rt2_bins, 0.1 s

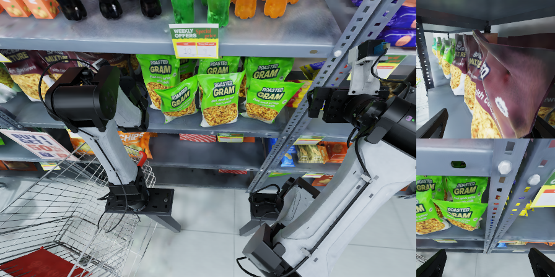R 190 -269 318, 85 0 -52, 2 -100 3, 95. L 365 396 188, 54 83 10, 84 -55 3, 92. Camera -139 3 651, 51 2 -86, 5 -100 0

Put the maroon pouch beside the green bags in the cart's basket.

0 128 128 128 128 128 128 0 128 128 128 128 128 128 4
